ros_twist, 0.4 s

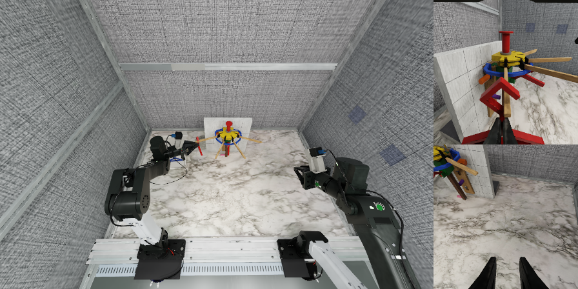R 247 -272 276, 79 20 -58, 24 -97 0, 27. L 418 168 226, 37 -93 0, -93 -37 0, 4. Camera -57 67 796, 64 0 -77, 0 -100 0

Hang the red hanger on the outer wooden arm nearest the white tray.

right_twist: {linear: {x: 0.000, y: 0.000, z: 0.000}, angular: {x: 0.00, y: 0.00, z: 0.00}}
right_gripper: {position: 0.026}
left_twist: {linear: {x: -0.009, y: -0.012, z: -0.018}, angular: {x: 0.00, y: 0.00, z: 0.02}}
left_gripper: {position: 0.000}
